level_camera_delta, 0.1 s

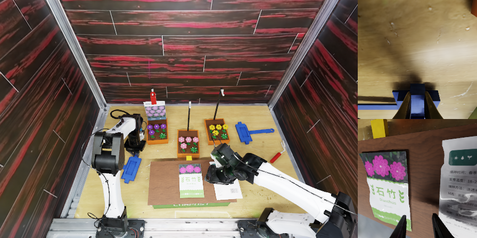R 133 763 285, -40 91 12, 91 40 4, 36. L -235 884 466, -7 98 -20, 98 3 -18, 19. Camera 914, 0 78 63, 100 0 0

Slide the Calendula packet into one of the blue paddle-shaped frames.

R494491505504499503501 L500479501501500500490
